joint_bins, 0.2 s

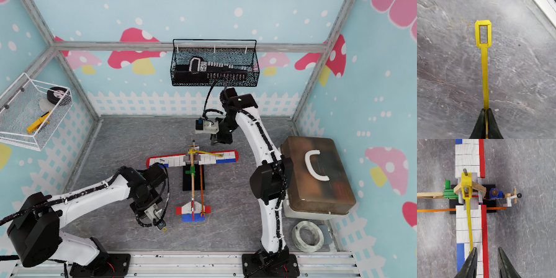R joints 18 123 133 -87 -25 -73, 404 -99 220, 7 45 -89, 99 4 9, 25. L joints -41 84 54 -59 4 98, 172 139 66, -4 -6 -100, -66 75 -2, 4. Camera -117 -75 883, 63 -1 -78, 0 -100 1

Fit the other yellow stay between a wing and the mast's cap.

128 144 130 159 114 149 66 157 136 165 102 149 125 0
